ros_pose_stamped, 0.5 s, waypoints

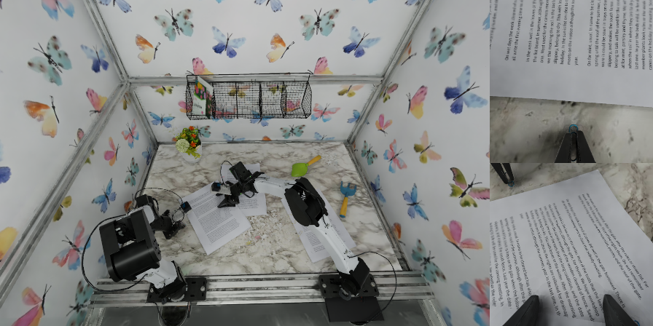R 358 177 16, -11 76 -64, 99 16 2, 60. L 236 334 18, 28 -41 -87, -81 -58 1, 6. Camera -122 73 873, 63 -2 -77, -2 -100 0
right_pose: {position: {x: 0.3579, y: 0.1773, z: 0.0162}, orientation: {x: -0.581, y: -0.693, z: -0.284, w: 0.318}}
right_gripper: {position: 0.0603}
left_pose: {position: {x: 0.2357, y: 0.3336, z: 0.0181}, orientation: {x: 0.861, y: -0.440, z: 0.224, w: 0.121}}
left_gripper: {position: 0.0062}

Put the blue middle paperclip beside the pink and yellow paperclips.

right_pose: {position: {x: 0.3570, y: 0.1716, z: 0.0036}, orientation: {x: -0.591, y: -0.697, z: -0.271, w: 0.303}}
right_gripper: {position: 0.0595}
left_pose: {position: {x: 0.2366, y: 0.3334, z: 0.0404}, orientation: {x: 0.863, y: -0.436, z: 0.222, w: 0.124}}
left_gripper: {position: 0.0000}
